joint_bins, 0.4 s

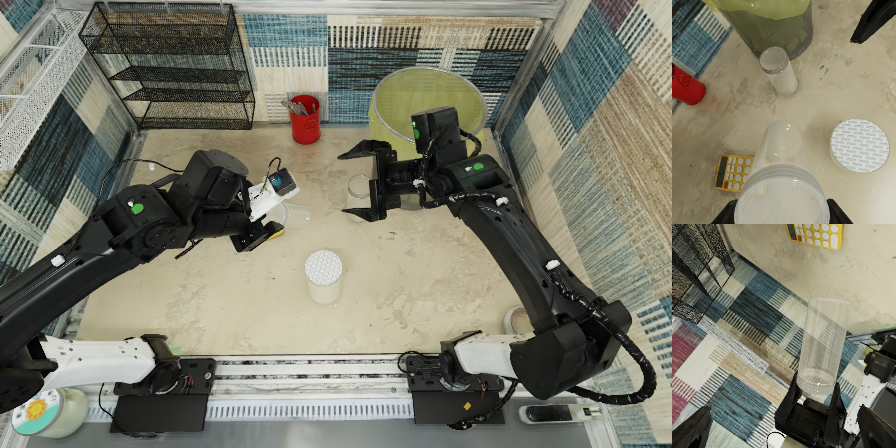R joints 21 75 76 -43 -44 107, 279 -74 312, 25 84 -48, -82 -8 -57, 93. L joints -49 70 77 -54 -5 19, 231 66 283, 51 -46 -73, -84 -47 -28, 55. Camera -129 -45 842, 52 -1 -85, -1 -100 1

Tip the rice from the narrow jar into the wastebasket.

128 128 128 128 128 128 254 141 170 141 109 133 103 39
